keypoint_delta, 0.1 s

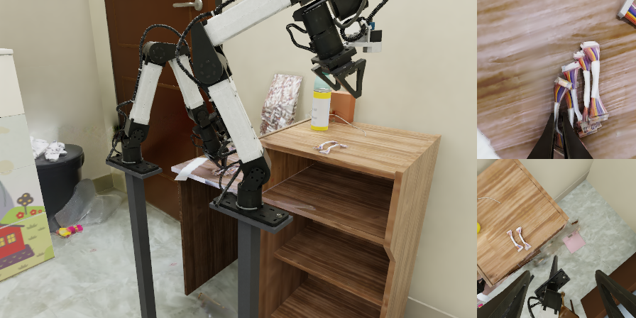R 243 129 809, 48 88 9, 19 0 -98, 94. L -60 509 1285, 33 92 22, 54 1 -84, 11. Camera 523, 0 35 94, 100 0 0

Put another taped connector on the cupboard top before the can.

R500500500 L500499500494500511505500493
